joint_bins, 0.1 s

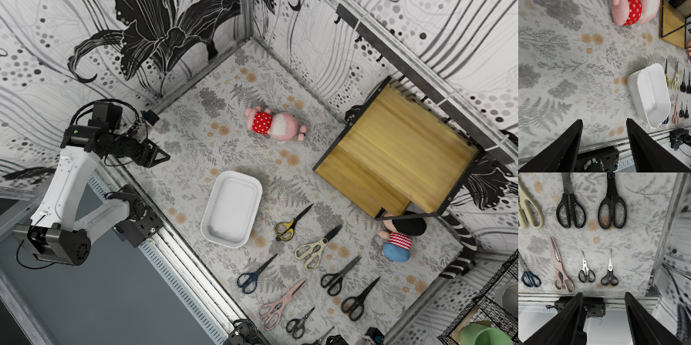R joints -28 81 67 -76 -3 -27, 209 -409 152, 4 4 -100, -3 -100 -4, 60. L joints 40 63 51 -69 33 23, 198 354 163, 45 -32 -83, 14 -90 42, 59. Camera 272 -18 997, 13 14 -98, 74 -68 0

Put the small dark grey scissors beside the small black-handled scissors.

done
